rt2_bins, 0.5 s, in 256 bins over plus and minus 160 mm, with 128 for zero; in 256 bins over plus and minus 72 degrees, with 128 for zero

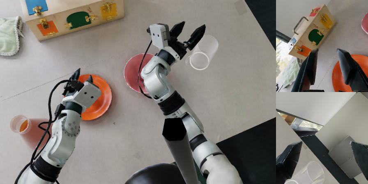R 421 -238 212, 53 -84 11, -66 -34 67, 82. L 399 79 162, 84 -45 -31, -54 -58 -61, 34. Camera 82 30 925, 28 -10 -96, -32 -95 0

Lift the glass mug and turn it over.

0 113 108 116 200 131 104 0 129 121 129 79 163 130 150
